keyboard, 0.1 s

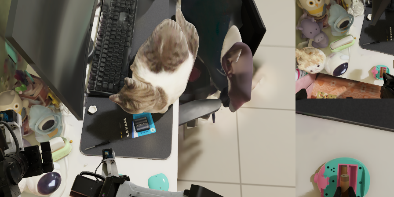R -101 1046 224, -4 91 41, 99 -2 13, 10. L -286 794 237, -7 88 47, 99 -2 17, 95. Camera 1101, 0 90 44, 100 0 0

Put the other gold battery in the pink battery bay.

R> d2 f3 w1 x4
